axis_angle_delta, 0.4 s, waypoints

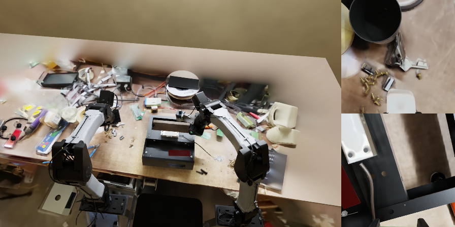R 356 -73 127, 6 26 -96, 95 -30 -2, 35. L 375 343 117, 35 13 -93, 37 -93 1, 24. Camera -97 11 971, 54 3 -84, 9 -100 2

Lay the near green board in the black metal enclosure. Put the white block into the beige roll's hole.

right position: -7.0 15.9 1.3; rotation: -0.04 -0.05 1.00 13.6; gripper: 2.4
left position: 3.2 11.8 1.9; rotation: -0.16 0.69 -0.70 19.5; gripper: 1.3
